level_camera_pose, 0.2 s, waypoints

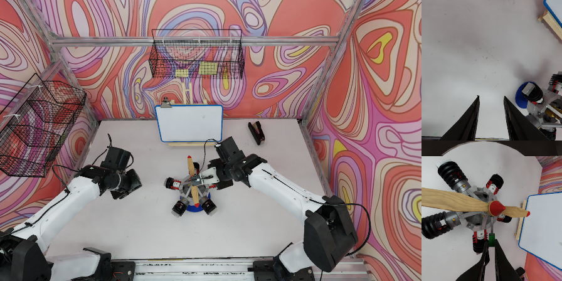R -7 711 416, -51 80 31, -27 -50 83, 9. L -291 754 393, 10 93 36, 85 -27 46, 37. Camera 881, 0 77 64, 100 0 0
R498678354449580531473450583009 L427688348510593536585473546037

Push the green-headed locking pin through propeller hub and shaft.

R500678355451580534474450582000 L427688348509593536585473546037
